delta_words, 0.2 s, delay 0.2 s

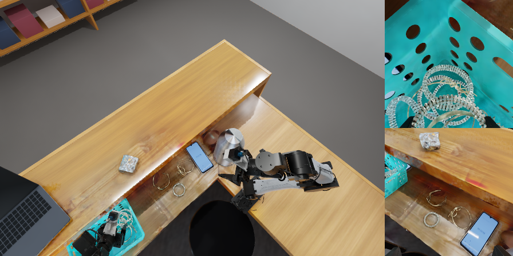R 115 706 208, -83 52 23, 27 1 96, 79. L -330 998 18, 8 79 61, 98 5 -20, 60. Camera 1092, 0 89 45, 100 0 0

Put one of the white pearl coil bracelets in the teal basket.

R right 0 tipaway 0 open 1 L right 12 down 24 away 6 tipaway 1 cw 3 tipright 3 close 5
